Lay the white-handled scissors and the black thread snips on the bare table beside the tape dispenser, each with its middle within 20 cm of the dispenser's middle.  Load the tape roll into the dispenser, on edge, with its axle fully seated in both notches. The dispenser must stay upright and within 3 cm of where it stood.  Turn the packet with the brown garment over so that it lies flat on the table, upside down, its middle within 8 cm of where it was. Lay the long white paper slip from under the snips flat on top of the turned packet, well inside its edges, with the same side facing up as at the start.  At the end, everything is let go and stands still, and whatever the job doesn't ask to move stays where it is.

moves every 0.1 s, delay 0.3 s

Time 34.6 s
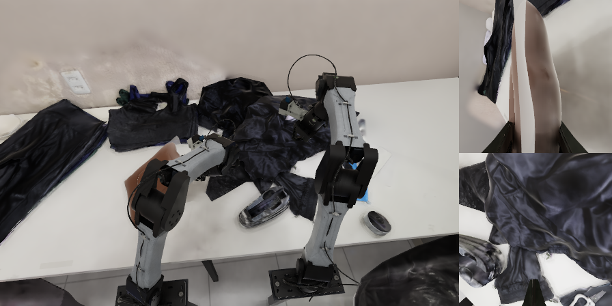C555 R552669383466593509565517575000 L450680360416549525554582520038

hold
R515505498498506497540 L502503501502501500540
R529510497497513495540 L502508501502501500540
R532511495496514494540 L501509499501501501540
R536515493494516493540 L497509493493504506515
R538516493493517492531 L497513491491506508508
R533515493493515492511 L497513490489507509500
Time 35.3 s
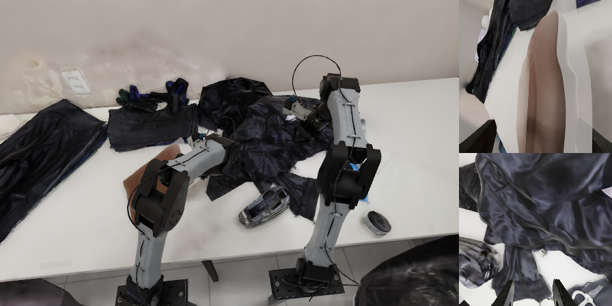C555 R557670383467594511570516570044 L452681362418551528558576531078

R536517492493517492500 L496513490488508510500
R538519493493518491500 L496514491489508510500
R534518492493516492500 L496512491488508510500
R537518492492517492500 L496512491488508511500
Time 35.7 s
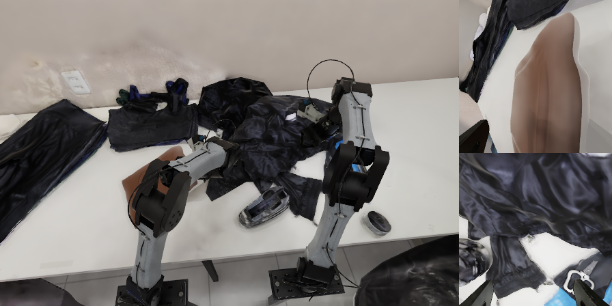C555 R569674382476596513582513556080 L453684362419551530559573534089

R539521492492518492500 L496513491488508512500
R535521493492516493500 L495513491488508512500
R537526492490517493500 L494513491488508512500
R539531492489519493500 L494512492489508512500
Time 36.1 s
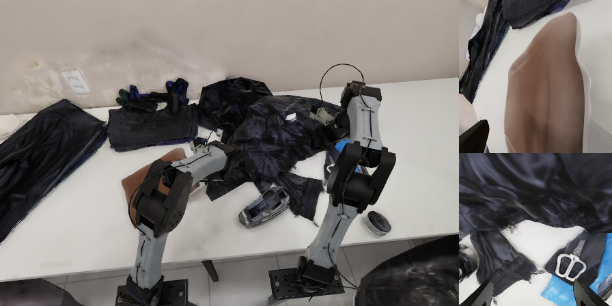C555 R580676381484598514591509540080 L454688362420551531560572535089

R535531494490516494500 L494510492489508513500
R531539495491514494500 L494511492488508513500
R526545496492512495500 L493512492488508513500
R520551493491510496500 L493512492489508512500
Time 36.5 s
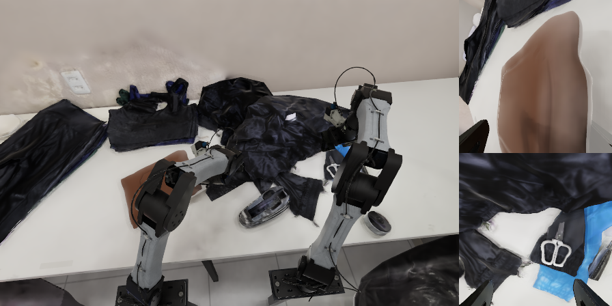C555 R590679380491599512597505525080 L454691362421551532560572534089

R513544490489507498500 L492513492488508512500
R507532490490504499500 L492515491487507513500
R504521493493502499500 L501511495487507513500
R503518494494502499500 L509507498487507513500
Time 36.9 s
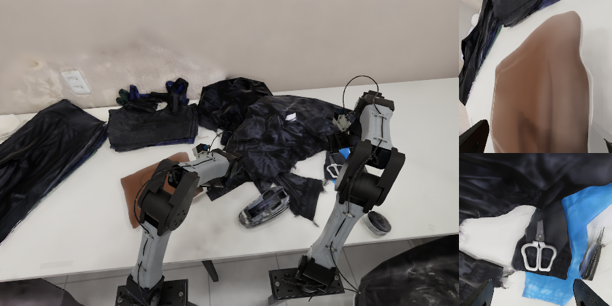C555 R598688380498599511599501513080 L455696362421551534561571535089

R503518494494501499500 L519500504489507511500
R503517495494501499500 L525494509492507508500
R502516496494501500500 L523481508493506507500
R501513497496501500500 L518472504492505508500
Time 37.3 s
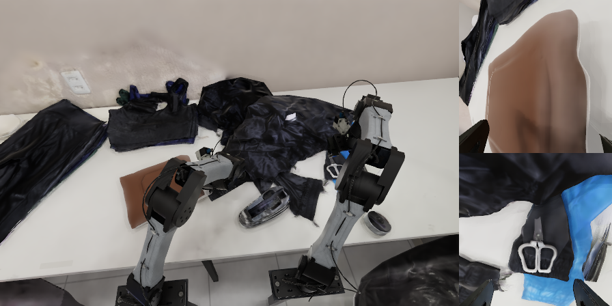C555 R598690379499600509599500512080 L458699362419549532558576531089

R501506498 L512474502492505507500
L506472501496505505500
L500468497497505506500
L497459495499505505500
